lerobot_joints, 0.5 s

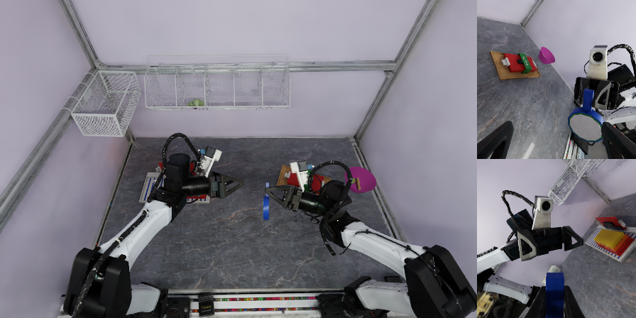R joints 25 74 31 46 -47 54, 273 -45 267, 32 95 5, 60 -16 -78, 15. L joints -17 78 52 3 56 -28, 309 62 264, 25 -94 -21, -62 -32 71, 92. Camera -118 63 894, 64 -2 -77, -2 -100 1
{"right_j1.pos": 25.0, "right_j2.pos": 73.6, "right_j3.pos": 31.4, "right_j4.pos": 45.6, "right_j5.pos": -47.1, "right_j6.pos": 54.1, "right_grip.pos": 16, "left_j1.pos": -17.0, "left_j2.pos": 77.7, "left_j3.pos": 52.1, "left_j4.pos": 3.3, "left_j5.pos": 55.7, "left_j6.pos": -28.2, "left_grip.pos": 97}

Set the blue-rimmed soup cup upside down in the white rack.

{"right_j1.pos": 24.2, "right_j2.pos": 75.8, "right_j3.pos": 32.1, "right_j4.pos": 64.7, "right_j5.pos": -29.1, "right_j6.pos": 77.6, "right_grip.pos": 0, "left_j1.pos": -27.5, "left_j2.pos": 85.7, "left_j3.pos": 55.4, "left_j4.pos": 28.9, "left_j5.pos": 62.4, "left_j6.pos": -58.8, "left_grip.pos": 97}
